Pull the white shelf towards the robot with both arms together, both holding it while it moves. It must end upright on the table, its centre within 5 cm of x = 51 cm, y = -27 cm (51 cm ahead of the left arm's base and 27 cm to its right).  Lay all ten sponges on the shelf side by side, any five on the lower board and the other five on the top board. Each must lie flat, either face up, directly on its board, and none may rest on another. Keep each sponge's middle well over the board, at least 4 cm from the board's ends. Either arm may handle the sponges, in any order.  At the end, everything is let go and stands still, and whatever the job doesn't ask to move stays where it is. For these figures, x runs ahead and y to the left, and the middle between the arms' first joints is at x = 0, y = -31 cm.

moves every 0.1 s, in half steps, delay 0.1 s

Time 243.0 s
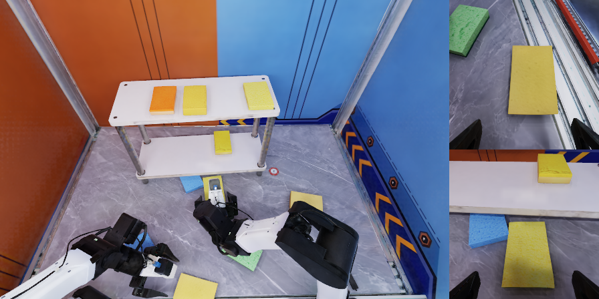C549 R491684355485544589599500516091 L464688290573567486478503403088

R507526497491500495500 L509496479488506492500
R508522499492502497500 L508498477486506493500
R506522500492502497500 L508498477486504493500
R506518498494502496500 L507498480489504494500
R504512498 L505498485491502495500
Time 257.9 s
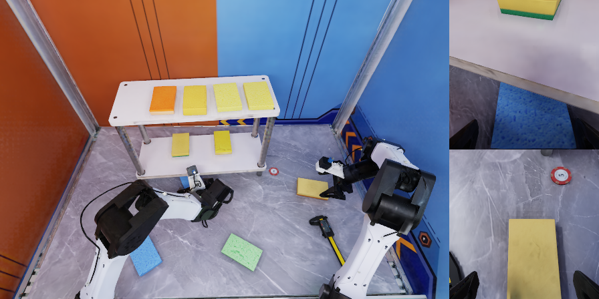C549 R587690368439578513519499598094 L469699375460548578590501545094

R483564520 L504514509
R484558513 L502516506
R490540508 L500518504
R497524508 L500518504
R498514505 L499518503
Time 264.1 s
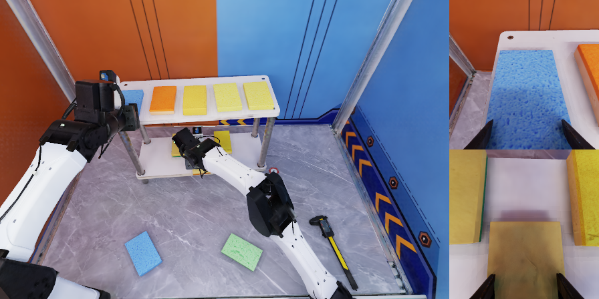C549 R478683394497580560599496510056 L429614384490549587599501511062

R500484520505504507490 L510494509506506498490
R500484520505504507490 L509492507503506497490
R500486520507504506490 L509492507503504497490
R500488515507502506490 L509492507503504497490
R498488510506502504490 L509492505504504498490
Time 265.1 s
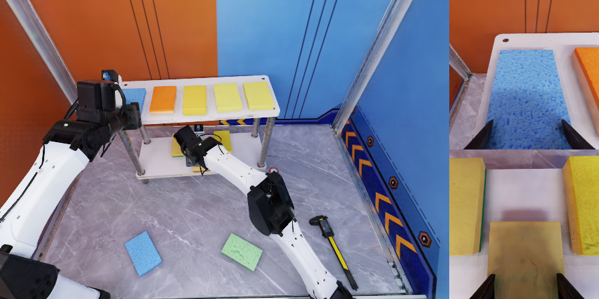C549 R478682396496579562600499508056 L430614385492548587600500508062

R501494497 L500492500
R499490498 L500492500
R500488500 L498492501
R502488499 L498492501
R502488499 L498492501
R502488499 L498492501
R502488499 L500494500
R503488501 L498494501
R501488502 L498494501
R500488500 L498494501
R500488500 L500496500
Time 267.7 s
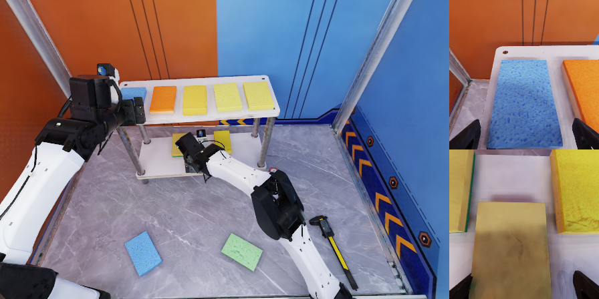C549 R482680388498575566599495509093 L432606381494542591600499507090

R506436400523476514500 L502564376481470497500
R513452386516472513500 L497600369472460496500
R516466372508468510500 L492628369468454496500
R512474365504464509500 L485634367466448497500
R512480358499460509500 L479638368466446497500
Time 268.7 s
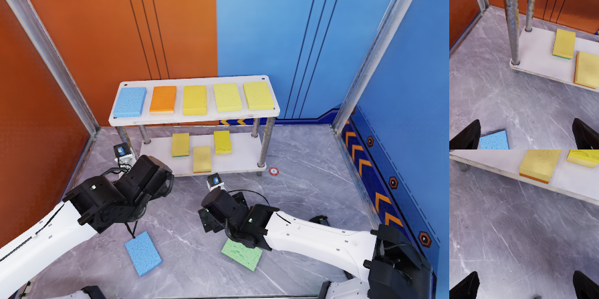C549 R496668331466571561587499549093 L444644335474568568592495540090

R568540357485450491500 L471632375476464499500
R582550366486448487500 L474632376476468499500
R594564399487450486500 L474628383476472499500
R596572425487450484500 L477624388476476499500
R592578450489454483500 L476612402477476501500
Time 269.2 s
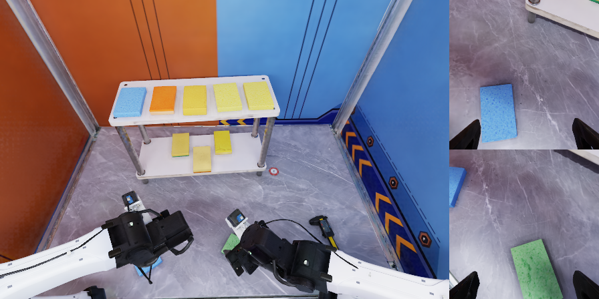C549 R512671310453573549571499570093 L447666317472577557587494550090

R584578462489454485500 L475604411479478502500
R561574465490456487500 L473588427483480505500
R542568467489456489500 L470578434485484506500
R513556469491462493500 L465562452487486510500
R495554474490468496500 L460552462490488513500
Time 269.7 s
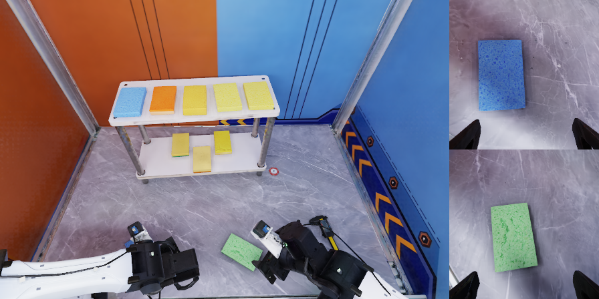C549 R529682308451578539559496581093 L451684303475584548582492556090

R488538477491476499500 L457534475492490516500
R485524485494484502500 L454522478493494518500
R485512491495490504500 L449512482493496520500
R487510495495492504500 L447510483494498522500
R489510494495492504500 L443510483493498525500
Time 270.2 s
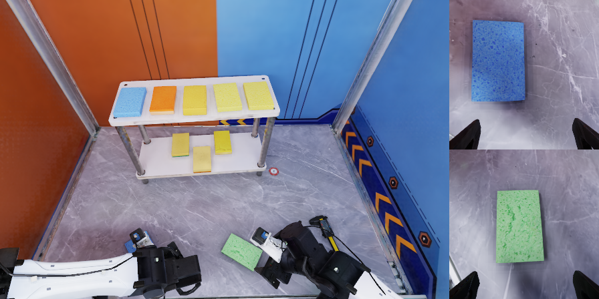C549 R529685305449579534552497585093 L452687302477586546580490559090

R489510494495492504500 L443508483493498525500
R491510495494496502500 L448504485495498524500
R494506496 L458500487495498519500
R497502497 L467498490496500517500
L475498493497500512500
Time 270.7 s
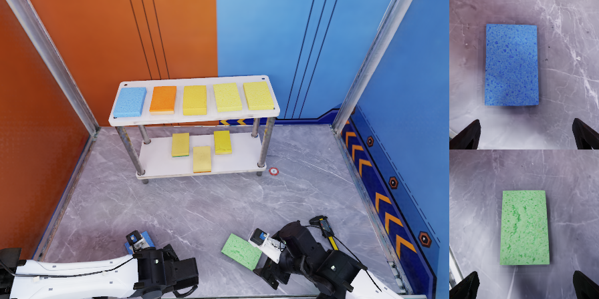C549 R527687305447579531550499587093 L447689300471585544580497560090

L485498495499500507500
L491498499
hold
hold
hold
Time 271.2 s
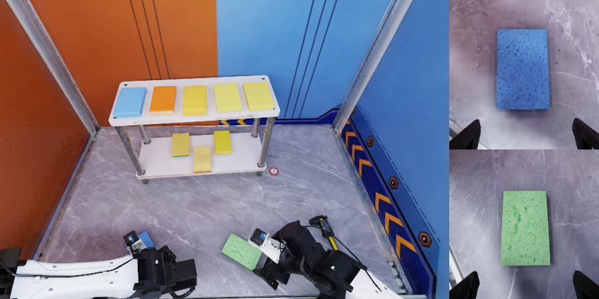C549 R527687305447579531550499587093 L445688300468584543580500560090

hold
R490514507 L489518515502500499506
R479526513 L477536527502500499506
R469544520502498499500 L474554535
R463548526 L487560542505506496500
R463538531509502505500 L504552542506508493500
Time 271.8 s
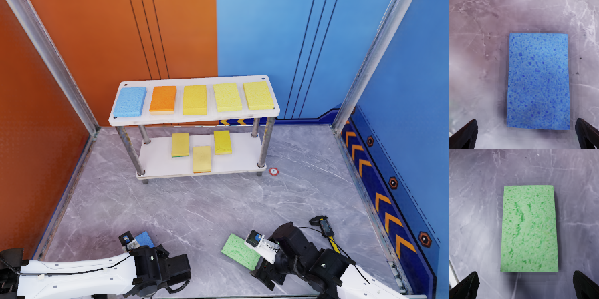C549 R525695305449582526548502587093 L437696301463584540578505562096

R464526533510502509500 L514542539508508492500
R468514533512502508500 L521524535508508492500
R471508529512502508500 L522510526508508492500
R478500525511502506500 L519506520508506492500
R485496517509502505500 L518506516506504493500
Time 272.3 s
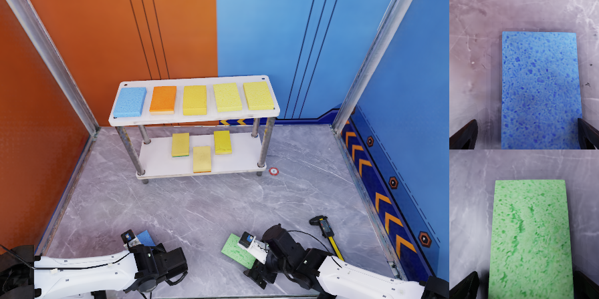C549 R521701307449581527549501587093 L437701305466584542580503560096

R491492515508502503500 L514502513505502496500
R495496509 L512502512505502496500
R498498505 L509500511
R500500504 L506500508
R502500504 L502498506
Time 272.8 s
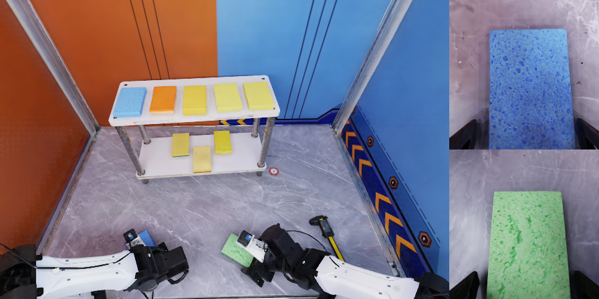C549 R520700309447580530549500587093 L439702306468585543581500559096

hold
hold
hold
hold
R500500500498500501460 L500500500500500500460
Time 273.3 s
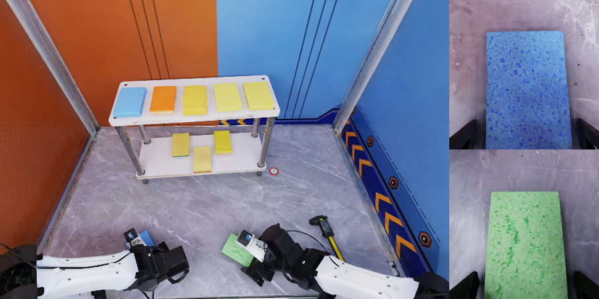C549 R520700309448580531549499587093 L439701306468584544581500559096

R500500500498500501460 L500500500500500500460
R500500500500500500460 L500500500500500500460
R499500498500500500460 L499500498500500500460
R500500500500500500460 L499500498500500500460
R500500500500500500460 L499500498500500500460
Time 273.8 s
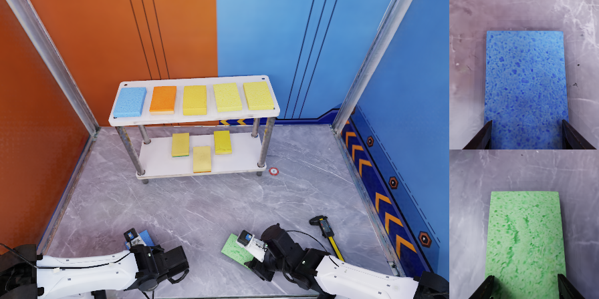C549 R520701309448580531549499587057 L439701307468584544581500559063

R498482501 L506490498
R499462503501502502490 L513478495503502501490
R493436520502512506490 L525454513509508507490
R488416540507524510490 L536436535515514511490
R486418569508544514490 L544416568527522517490
R486426586511560517490 L544406590533530523490
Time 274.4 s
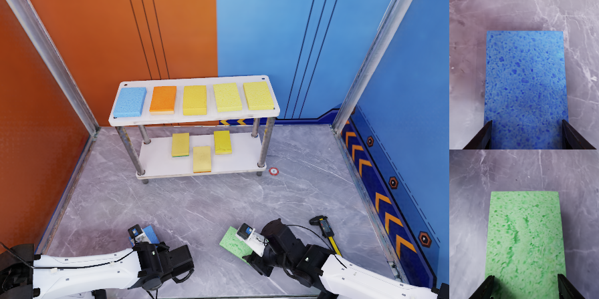C549 R518692313446576536554499584057 L444695310469581549583498555063

R486436606514572518490 L546400609539536525490
R481436621521578519490 L548396623541538526490
R479426646526582520490 L547398637542534522490
R481418660530586520490 L546400646540532518490
R489416676529588518490 L534412657531524513490
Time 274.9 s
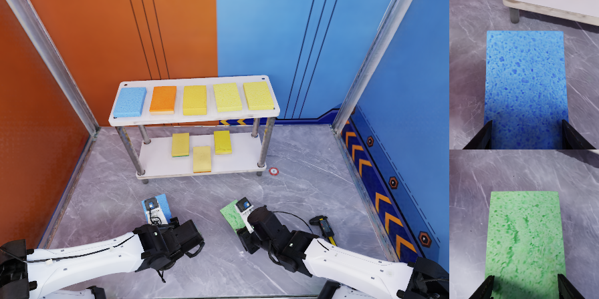C549 R514684334466571561586497551057 L451678332471564571593501537063

R501420682526588515490 L524420666525518507490
R516430687518586512490 L506440669513506499490
R525438683511582506490 L494456667501498491490
R532460664503576501490 L487482655490494482490
R540480646493570499490 L483500644483492479490
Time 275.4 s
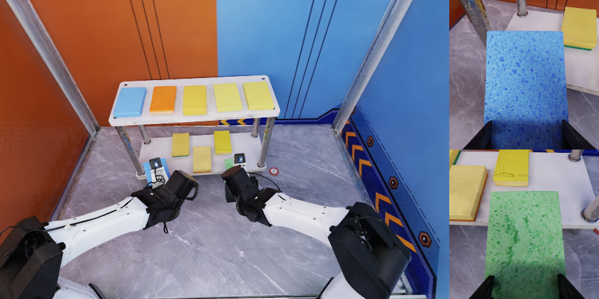C549 R511674367493564577600501509057 L447671360464560572591505541063

R541506613485560495490 L487524618477498475490
R544522588479550496490 L489538598469500474490
R541540556472536496490 L498548568469506472490
R537552536469528498490 L507548552469510472490
R533554516467518499490 L514544533474512474490
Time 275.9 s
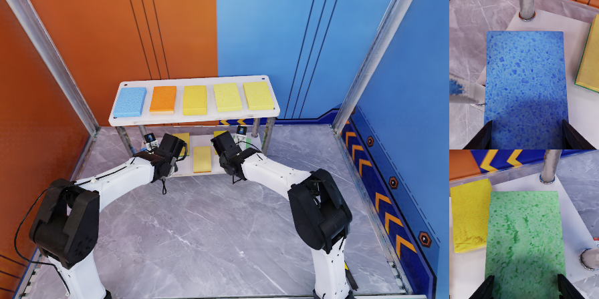C549 R514675392514570570597503477057 L439678381465575557587504548063

R523554503470510500490 L518536527479512476490
R517536493478504499490 L523518519488510481490
R511520491484502498490 L524502516496508484490
R508506492491502499490 L524490516502508488490
R506498498 L521490515504506490490
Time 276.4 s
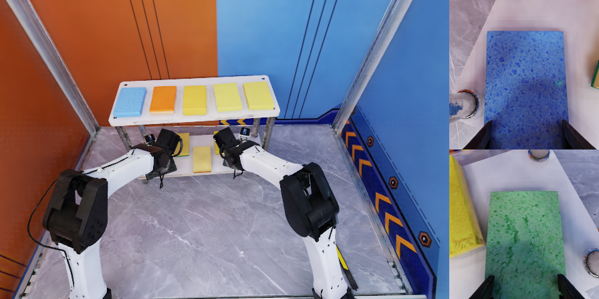C549 R517683393517579559596501472057 L438685383471584547589505546063

R508498499 L520490516504506490490
R509498501 L520490516504506490490
R509498501 L518490516505504491490
R507502501 L512492512506502493490
R504504500 L507496510
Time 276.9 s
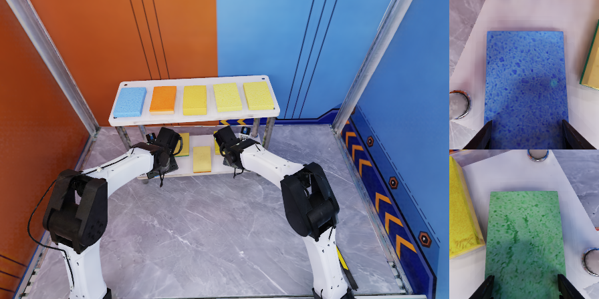C549 R517682393517580558596500471057 L440684384476585547590501544063

R502504499 L503496507
L500496506
L500498504
hold
hold
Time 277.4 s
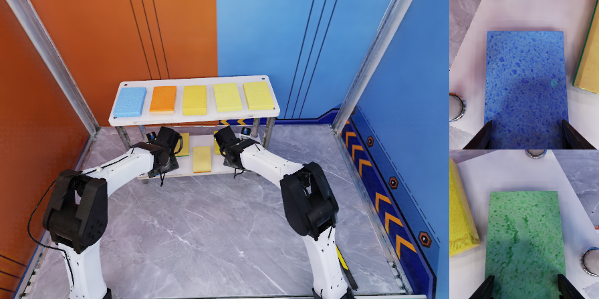C549 R518683393518580557596500471057 L441684385477584549590499543063

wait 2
L497502497
L497502497
L497502497
L497502497
L497502497
R501496502502500499536 L497500497498500501535
R501496502502500499536 L497500497498500501534
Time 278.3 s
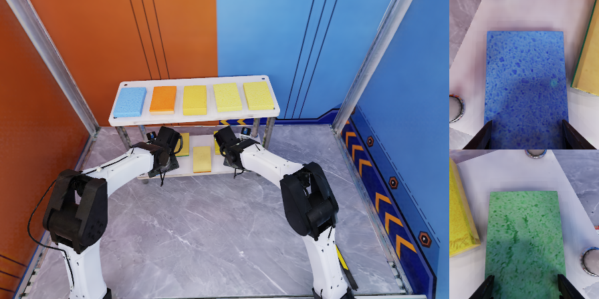C549 R518683393518580557596500471062 L441684386477584549590499543068

R501496502502500499529 L497500497498500501528
hold
R497480493504500498500 L501486491503500503500
R495464483506498498500 L503474486507500506500
R490460467506500498500 L509464475509500507500
